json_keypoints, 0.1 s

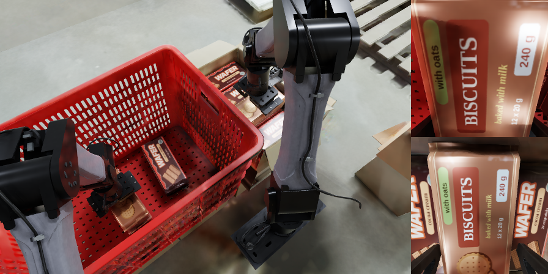R 299 -427 249, 0 -21 -98, -100 -3 0, 92. L 352 72 112, 13 2 -99, 6 -100 -1, 92. Camera -6 2 911, 40 -30 -87, -60 -80 0
{"right": {"points": [298.1, -402.0, 366.3, 354.7, -425.0, 248.7, 242.7, -428.9, 249.0]}, "left": {"points": [335.8, 70.2, 230.9, 354.8, 16.2, 111.5, 348.3, 128.0, 112.4]}}

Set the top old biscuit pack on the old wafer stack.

{"right": {"points": [296.8, -401.3, 345.6, 352.7, -423.7, 227.7, 240.8, -427.7, 228.5]}, "left": {"points": [337.8, 69.2, 229.6, 357.1, 16.3, 110.8, 351.6, 123.7, 110.8]}}
